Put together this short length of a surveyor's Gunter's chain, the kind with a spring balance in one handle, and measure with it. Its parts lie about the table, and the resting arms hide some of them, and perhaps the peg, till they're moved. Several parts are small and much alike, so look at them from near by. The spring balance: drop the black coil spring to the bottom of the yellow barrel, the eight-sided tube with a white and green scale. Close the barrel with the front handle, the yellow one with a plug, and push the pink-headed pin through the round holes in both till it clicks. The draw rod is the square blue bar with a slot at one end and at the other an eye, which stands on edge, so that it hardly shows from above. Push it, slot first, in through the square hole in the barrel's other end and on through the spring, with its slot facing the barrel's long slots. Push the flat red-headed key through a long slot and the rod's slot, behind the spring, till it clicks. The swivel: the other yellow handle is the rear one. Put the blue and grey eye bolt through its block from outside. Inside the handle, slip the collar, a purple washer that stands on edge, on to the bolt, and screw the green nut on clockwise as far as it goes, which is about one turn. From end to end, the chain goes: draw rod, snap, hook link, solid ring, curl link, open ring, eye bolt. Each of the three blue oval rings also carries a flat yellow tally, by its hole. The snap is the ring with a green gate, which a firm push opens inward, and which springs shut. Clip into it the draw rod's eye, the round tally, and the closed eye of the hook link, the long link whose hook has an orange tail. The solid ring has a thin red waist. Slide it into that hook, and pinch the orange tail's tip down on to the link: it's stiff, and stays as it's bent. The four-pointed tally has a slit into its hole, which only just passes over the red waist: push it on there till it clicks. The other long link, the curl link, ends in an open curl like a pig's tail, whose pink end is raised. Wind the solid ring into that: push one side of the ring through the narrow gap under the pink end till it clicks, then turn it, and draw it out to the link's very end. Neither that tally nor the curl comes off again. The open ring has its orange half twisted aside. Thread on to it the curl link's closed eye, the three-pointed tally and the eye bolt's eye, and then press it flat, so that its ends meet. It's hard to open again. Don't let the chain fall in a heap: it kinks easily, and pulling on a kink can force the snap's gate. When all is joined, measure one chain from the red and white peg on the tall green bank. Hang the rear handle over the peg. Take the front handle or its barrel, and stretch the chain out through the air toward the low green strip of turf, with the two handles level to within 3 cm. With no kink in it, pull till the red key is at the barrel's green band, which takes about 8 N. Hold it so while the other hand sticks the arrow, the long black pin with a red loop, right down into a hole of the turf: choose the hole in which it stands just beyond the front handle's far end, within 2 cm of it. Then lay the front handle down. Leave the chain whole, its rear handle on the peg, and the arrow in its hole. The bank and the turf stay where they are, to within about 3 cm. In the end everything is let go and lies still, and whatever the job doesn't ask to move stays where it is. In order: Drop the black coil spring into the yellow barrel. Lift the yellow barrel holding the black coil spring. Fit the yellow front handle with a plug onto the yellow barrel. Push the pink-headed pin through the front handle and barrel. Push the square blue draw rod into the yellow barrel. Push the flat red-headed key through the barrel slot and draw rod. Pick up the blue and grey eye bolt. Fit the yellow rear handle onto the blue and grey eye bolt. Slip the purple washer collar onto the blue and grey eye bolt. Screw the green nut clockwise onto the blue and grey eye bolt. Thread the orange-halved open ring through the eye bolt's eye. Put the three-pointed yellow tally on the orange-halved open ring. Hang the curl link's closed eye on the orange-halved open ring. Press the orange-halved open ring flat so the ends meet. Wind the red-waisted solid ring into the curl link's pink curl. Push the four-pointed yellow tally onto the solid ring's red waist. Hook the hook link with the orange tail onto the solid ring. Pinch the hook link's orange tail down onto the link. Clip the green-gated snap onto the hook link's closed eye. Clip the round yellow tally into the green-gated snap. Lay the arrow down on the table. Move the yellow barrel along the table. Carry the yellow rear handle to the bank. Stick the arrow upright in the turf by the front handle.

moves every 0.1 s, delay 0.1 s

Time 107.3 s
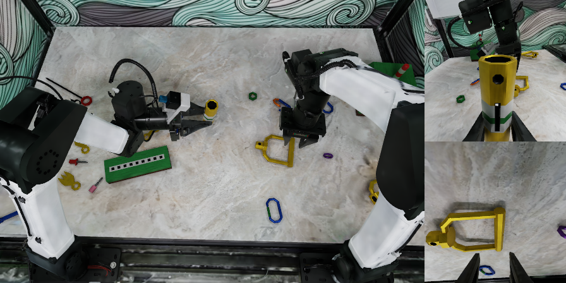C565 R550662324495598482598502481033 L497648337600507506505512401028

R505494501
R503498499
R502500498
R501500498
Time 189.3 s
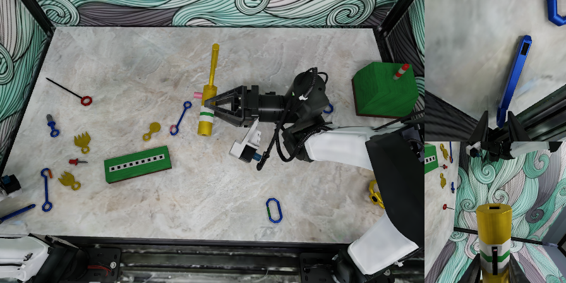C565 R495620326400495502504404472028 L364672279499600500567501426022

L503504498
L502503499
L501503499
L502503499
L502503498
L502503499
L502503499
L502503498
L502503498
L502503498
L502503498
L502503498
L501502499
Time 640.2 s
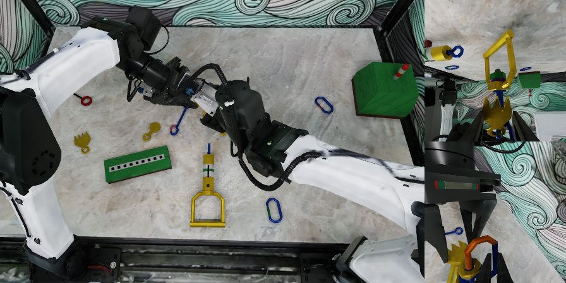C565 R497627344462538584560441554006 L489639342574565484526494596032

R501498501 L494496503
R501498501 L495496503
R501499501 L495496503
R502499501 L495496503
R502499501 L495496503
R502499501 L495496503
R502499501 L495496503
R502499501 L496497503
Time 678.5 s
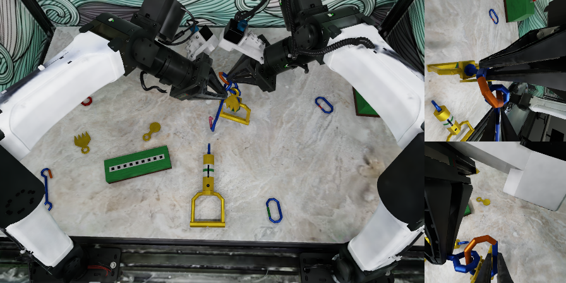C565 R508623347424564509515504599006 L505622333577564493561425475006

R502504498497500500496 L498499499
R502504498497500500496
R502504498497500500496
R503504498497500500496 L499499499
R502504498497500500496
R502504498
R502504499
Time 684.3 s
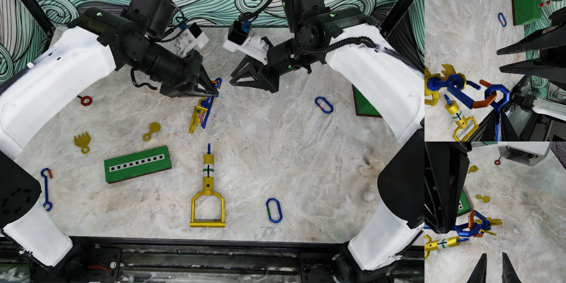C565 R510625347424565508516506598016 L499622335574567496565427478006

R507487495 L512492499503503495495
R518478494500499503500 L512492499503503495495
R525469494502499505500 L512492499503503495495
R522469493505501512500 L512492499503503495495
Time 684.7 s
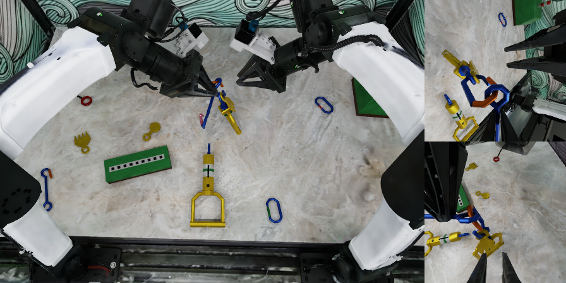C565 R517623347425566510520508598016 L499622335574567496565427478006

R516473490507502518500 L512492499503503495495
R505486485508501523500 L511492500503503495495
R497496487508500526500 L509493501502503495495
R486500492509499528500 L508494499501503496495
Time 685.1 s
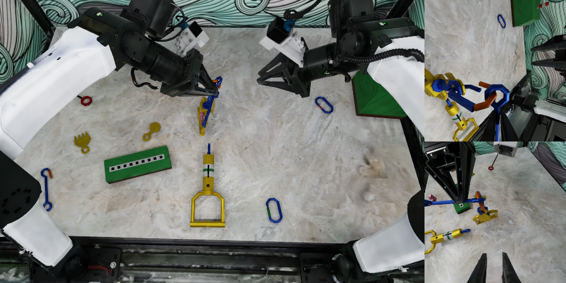C565 R524622341417552519526506596016 L500621336575567497564427477006

R481498496510497527500 L508494499501503496495
R479491499511496524500 L508495499501502496495
R478485502512495521500 L507496499501502497495
R479482502511494517500 L507496498500502497495
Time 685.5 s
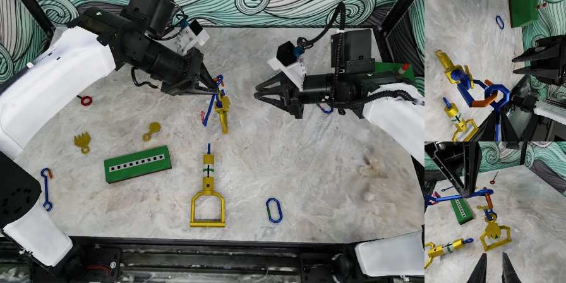C565 R522627340410537523527506596016 L500621336575566498564427476006

R481484501510494515500 L507497497500502497495
R480486499508493513500 L506497497500502497495
R480491496506493512500 L506497497500502497495
R481494496505493511500 L506497497500502497495
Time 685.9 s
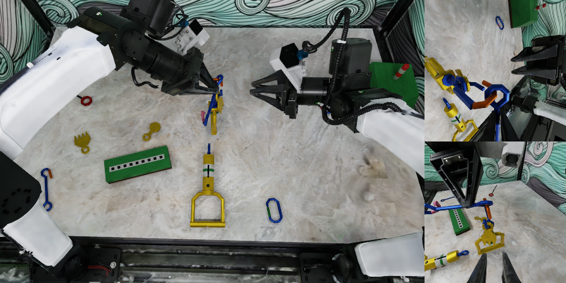C565 R520625341407525525526502596016 L500621336575566498563427476006

R483497496504493509500 L506497497500502497495
R486499497503494507500 L506497496500502497495
R487500498501494505500 L505498496500502498495
R489502497500494503500 L505499496
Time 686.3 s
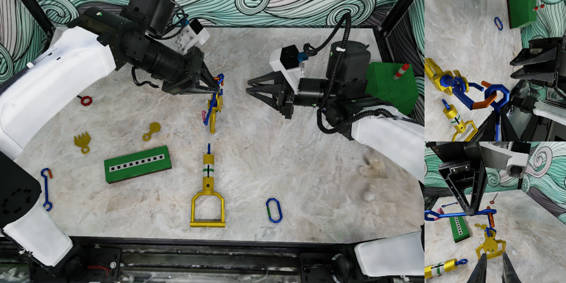C565 R518623341405519525525499597016 L500620336576565498563426476006

R489503496499495502500 L505498496499502498495
R490504496499495502500 L505499496499502498495
R490504496499495502500 L505499496499502498495
R490504496499495502500 L505499496
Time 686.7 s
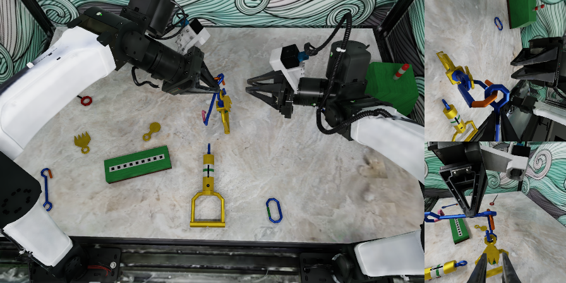C565 R518623341405518525525498597016 L501620336576565498563426475006

R490505496499495502500 L504499497
R490505495499495502500 L504499497
R490506495498495501500 L503499498
R490506495498495501500 L503499498
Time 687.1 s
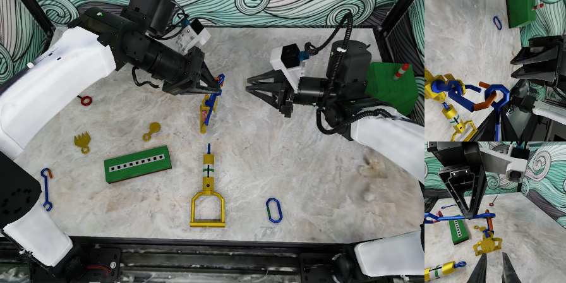C565 R518622341405517525525498597016 L501620336576565497562426475006

R490506495498495501500 L504499497
R490506495498495501500 L503499498
R490506495498495501500 L503499498
R490506495498495501500 L503499498
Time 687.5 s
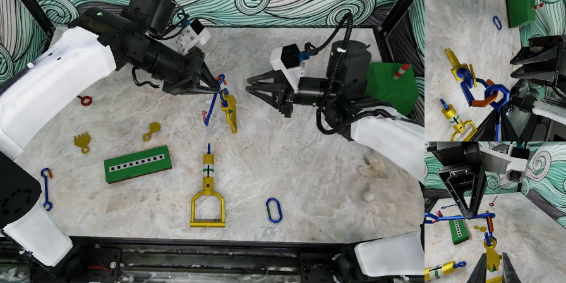C565 R518622341405517525525498597016 L501620336576565497562426475006

R490506495498495501500 L503500498
R492505496498495501500 L503500498
R496503498499497501500 L503500498
R498499500 L503500498
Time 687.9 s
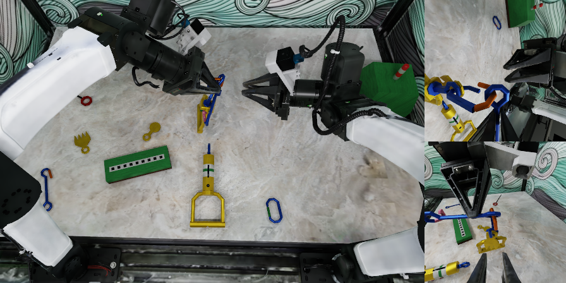C565 R516625340404518521521501598016 L501620336576565497562426475006

R499497501 L503500498
R499497501 L503500498
R499497501 L502500499
R499497501
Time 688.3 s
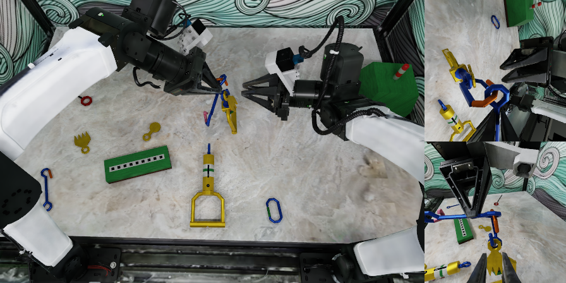C565 R516625340404518520521501598016 L502620335577564496561425475006

R499497501
R499497501
R499497501
R499498501
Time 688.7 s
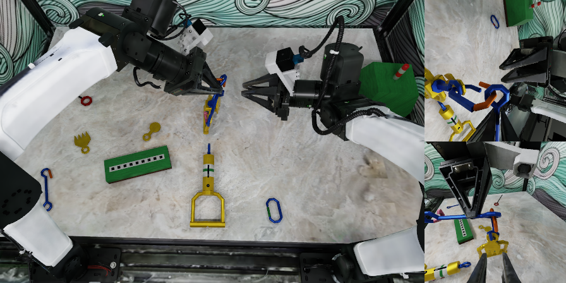C565 R516624340404517520521501598016 L502620335577564496561425475006

R499498501
R499499501
hold
L499502501
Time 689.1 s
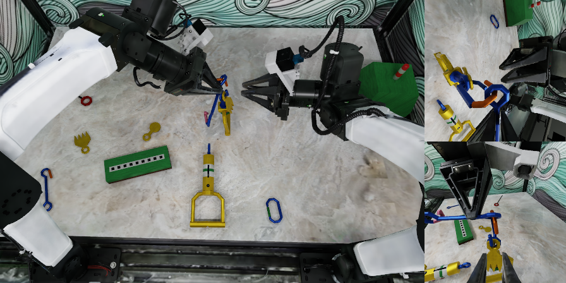C565 R515624340404517520520500598016 L502619335577564496561425475006

L499502501
hold
hold
hold
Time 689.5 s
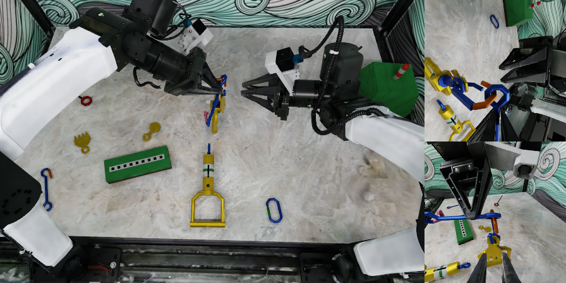C565 R515624340404517520520500598016 L502619335577564496561425475006

R500498501
R500498501
R500498501
R500498501
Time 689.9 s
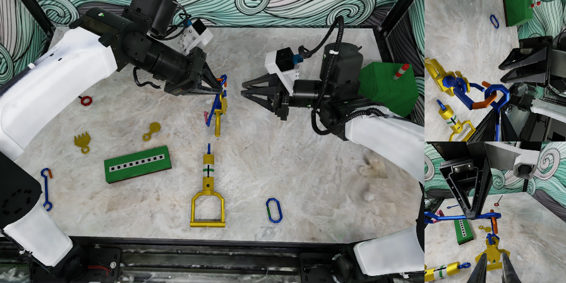C565 R515624340403517520520500598016 L502619335577564496561425475006

R500498501
hold
hold
hold
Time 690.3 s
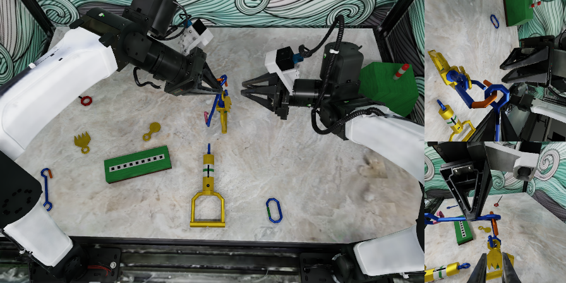C565 R515624340403517520520500598016 L502620335577564496561425475006

hold
hold
hold
hold
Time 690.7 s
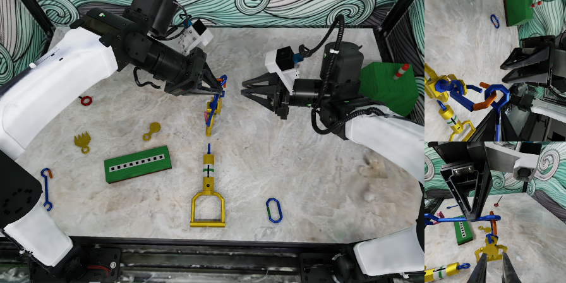C565 R515624340403517520520500598016 L502620335577564496561425475006

hold
hold
hold
hold
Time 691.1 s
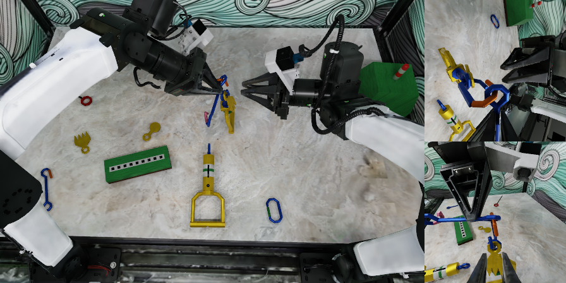C565 R515624340403517520520500598016 L502620335577564496561425475006

hold
hold
hold
hold
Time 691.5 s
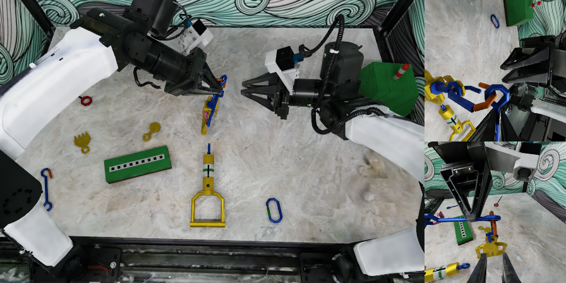C565 R515624340403517520520500598016 L502620335577564496561425475006

hold
hold
hold
hold
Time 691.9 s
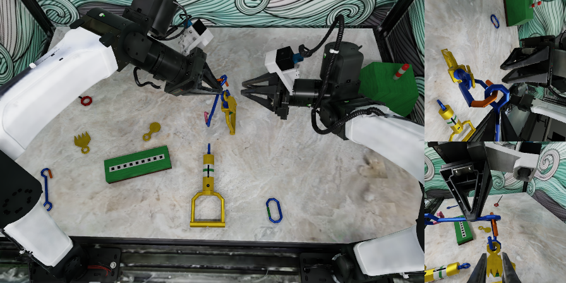C565 R515624340403517520520500598016 L502620335577564496561425475006

hold
hold
hold
hold
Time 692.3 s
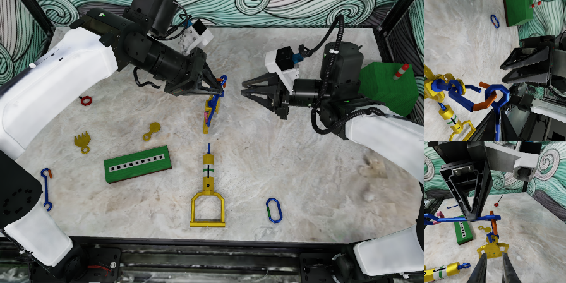C565 R515624340403517520520500598016 L502620335577564496561425475006

hold
hold
hold
hold
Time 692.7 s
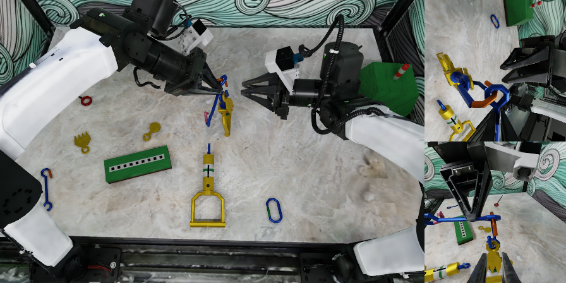C565 R515624340403517520520500598016 L502620335577564496561425475006

hold
hold
hold
hold
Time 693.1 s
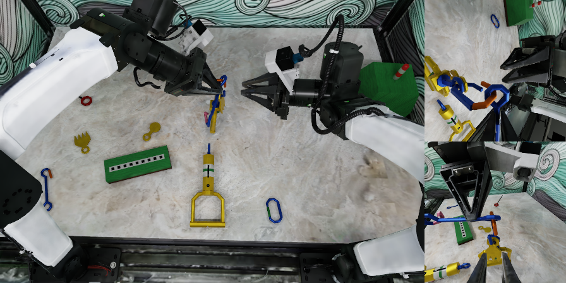C565 R515624340403517520520500598016 L502620335577564496561425475006

hold
hold
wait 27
R494501500500500500522
R487502500500500500522
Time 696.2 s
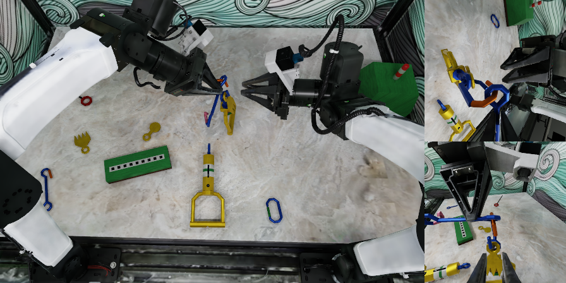C565 R514624340403517520520500598031 L502620335577564496561425475006

R481502500500500500512
R479503502
R482504506
R484504508
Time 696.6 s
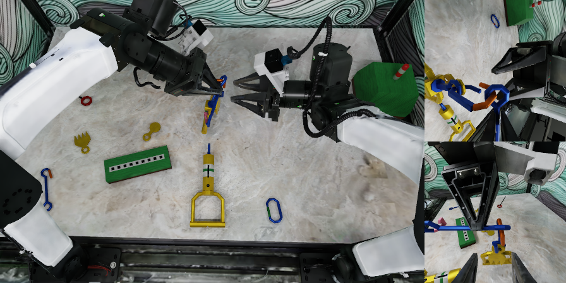C565 R509625339403517517518501598037 L502620335577564496561425475006

R485503509500503500500
R485503509
R486502508
R488502508
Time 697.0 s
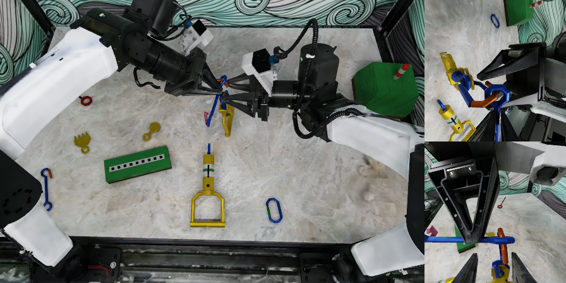C565 R503626340403518518518501598037 L502620335577564496561425475006

R489502507
R490502507
R490502507
R491502507
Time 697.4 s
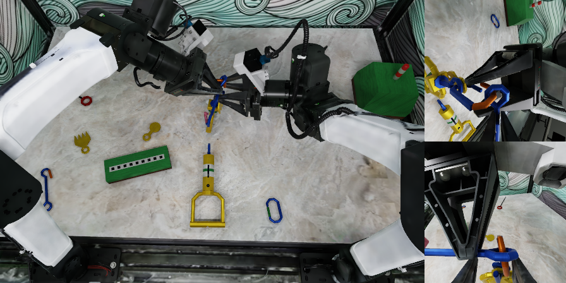C565 R500626341403518518519501598037 L502620335577564496561425475006

R492502506
R495502505
R497501505
R499501505
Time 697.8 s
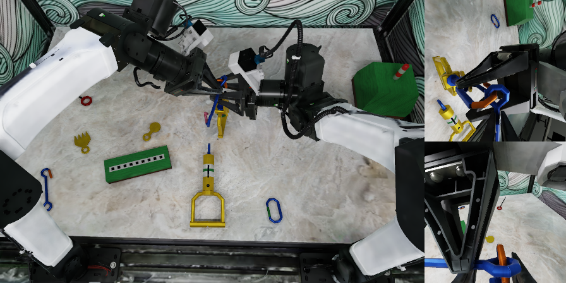C565 R499626341403518518519501598037 L502620335577564496561425475006

R499501505
R499501504
R499502504
R499502504
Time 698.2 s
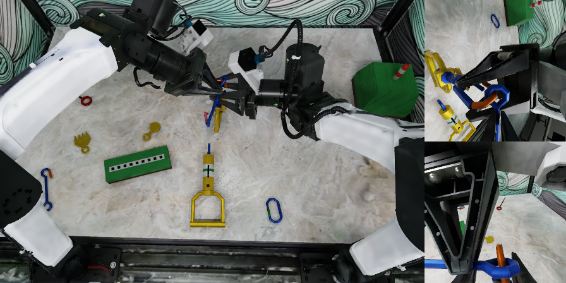C565 R499626341403518519519501598037 L502620335577564496561425475006

R499501504
R499501504
R499502504
R499502504
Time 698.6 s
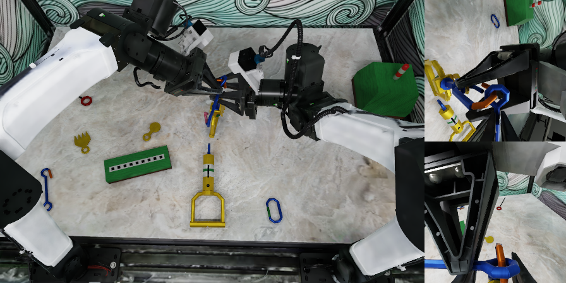C565 R499626341403518519519501598037 L502620335577564496561425475006

R499502504
R499502504
R499502504
R499501503
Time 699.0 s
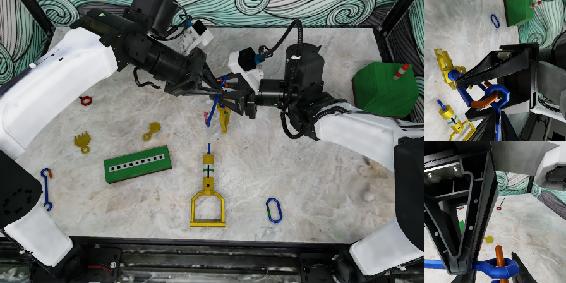C565 R499627342403518519520501598037 L502620335577564496561425475006

R499500502
hold
hold
hold
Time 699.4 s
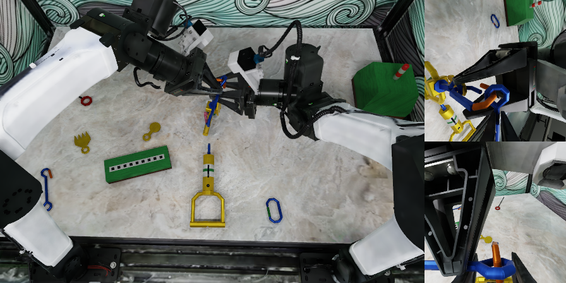C565 R499627342404517520520501598037 L502620335577564496561425475006

hold
hold
hold
hold
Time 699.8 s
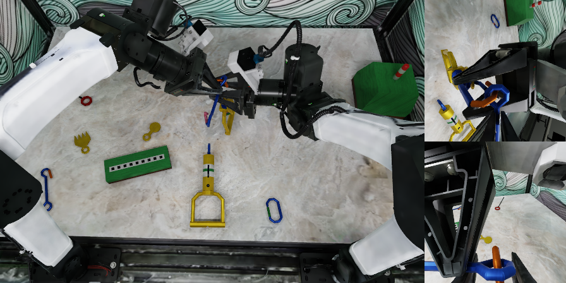C565 R499627342404517520520501598037 L502620335577564496561425475006

hold
hold
hold
hold
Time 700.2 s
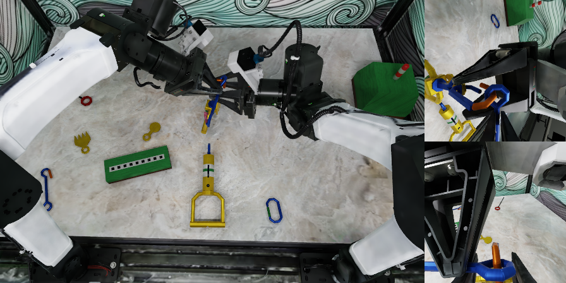C565 R499627342404517520520501598037 L502620335577564496561425475006

hold
hold
hold
hold
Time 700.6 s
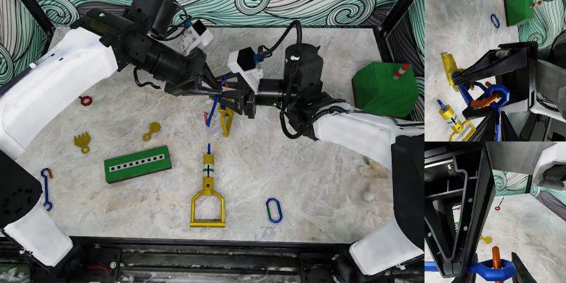C565 R499627342404517520520501598037 L502620335577564496561425475006

hold
hold
hold
hold
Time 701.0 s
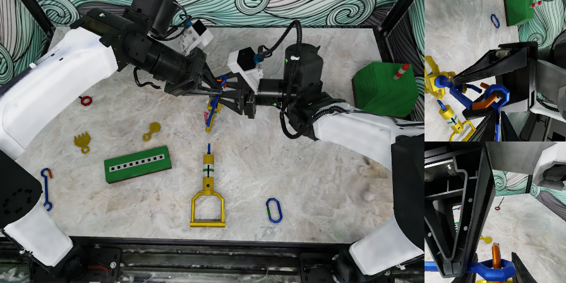C565 R499627342404517520520501598037 L502620335577564496561425475006

hold
hold
hold
hold
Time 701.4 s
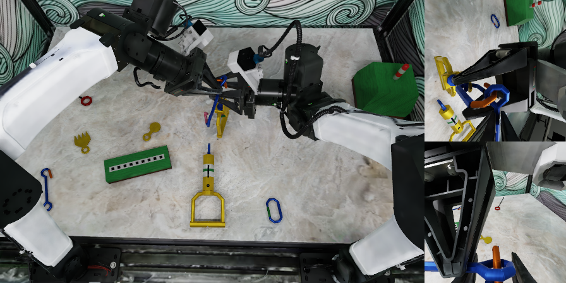C565 R499627342404517520520501598037 L502620335577564496561425475006

hold
hold
hold
hold
